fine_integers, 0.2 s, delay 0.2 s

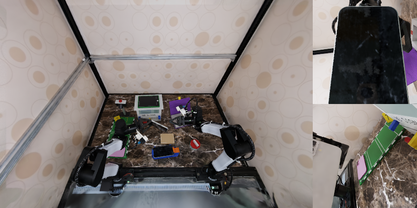R 307 -53 175, 6 99 -15, 53 -16 -83, 94. L 264 101 220, 31 -95 1, 13 3 -99, 71. Camera -130 60 887, 64 -1 -76, -1 -100 0
30732,-5272,17479,-16909,-4414,-4581,9400,26415,10071,22033,-1823,20017,-19778,7117

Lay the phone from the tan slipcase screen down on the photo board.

27504,-4534,22154,-15447,-3404,-2118,9460,26550,9782,21796,-1623,19645,-19705,6028
